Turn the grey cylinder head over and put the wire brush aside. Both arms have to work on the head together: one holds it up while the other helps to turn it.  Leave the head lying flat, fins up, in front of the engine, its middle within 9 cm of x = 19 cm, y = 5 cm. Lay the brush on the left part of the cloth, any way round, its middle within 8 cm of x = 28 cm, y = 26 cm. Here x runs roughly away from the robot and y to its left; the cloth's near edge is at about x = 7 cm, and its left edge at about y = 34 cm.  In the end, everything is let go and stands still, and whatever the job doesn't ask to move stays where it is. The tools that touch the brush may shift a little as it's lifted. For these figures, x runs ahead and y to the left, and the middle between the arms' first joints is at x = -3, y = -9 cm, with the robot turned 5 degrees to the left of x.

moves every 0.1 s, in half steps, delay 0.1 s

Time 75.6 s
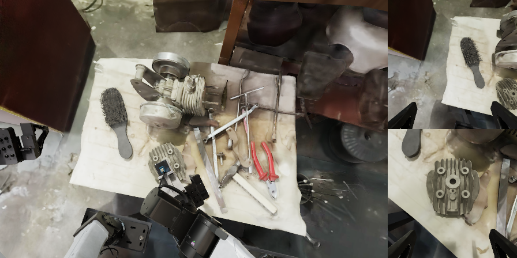C573 R489662257478585548590499543094 L413612283498583556600499505094

R501510504
R501510504
R501510504
R501510504
R501510504
R501508502
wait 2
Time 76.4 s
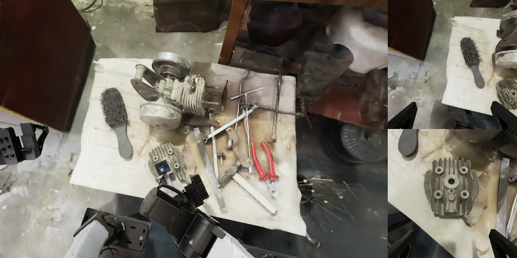C573 R489664257480585548591498542094 L413612283498583556600499505094

hold
R499508502
R497516505
R495534512
R492546519
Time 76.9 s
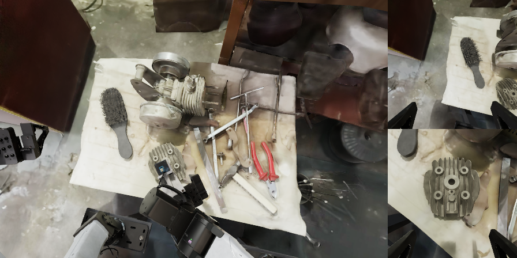C573 R489666258480585548591497542094 L413612283498583556600499505094

R488550526
R485544529
R484526525
R483518523503496505500
R485514523501496504500
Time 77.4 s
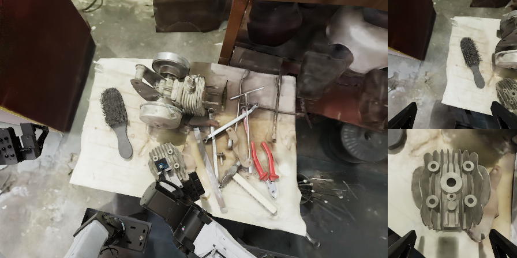C573 R487675261481585549591496541094 L413612283498583556600499505094

R487518522
R491514515
R488508511
R486506510500496506500
R488510511
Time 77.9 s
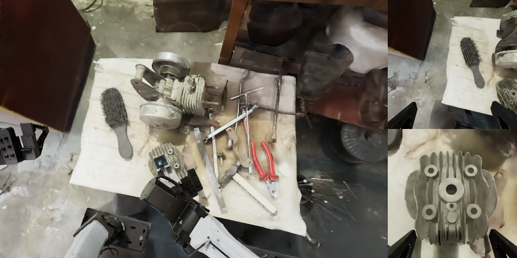C573 R486678264481585549591496541094 L413612283498583556600499505094

R490514511
R494514508
R495514505
R495510503
R496508501
